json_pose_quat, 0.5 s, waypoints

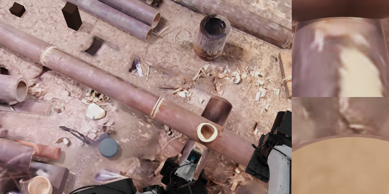R 370 -167 82, 10 -5 -99, -99 3 -10, 74. L 273 11 37, 78 -2 -63, -4 -100 -1, 85. Camera 35 37 1099, 33 17 -93, 45 -89 0
{"right": {"position": [0.370, -0.167, 0.082], "rotation": [0.019, -0.695, 0.717, -0.051], "gripper": 0.074}, "left": {"position": [0.273, 0.011, 0.037], "rotation": [0.004, 0.902, -0.022, 0.432], "gripper": 0.085}}

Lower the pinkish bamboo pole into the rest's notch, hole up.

{"right": {"position": [0.369, -0.166, 0.074], "rotation": [0.020, -0.697, 0.716, -0.044], "gripper": 0.033}, "left": {"position": [0.271, 0.013, 0.035], "rotation": [-0.001, 0.904, -0.024, 0.426], "gripper": 0.043}}
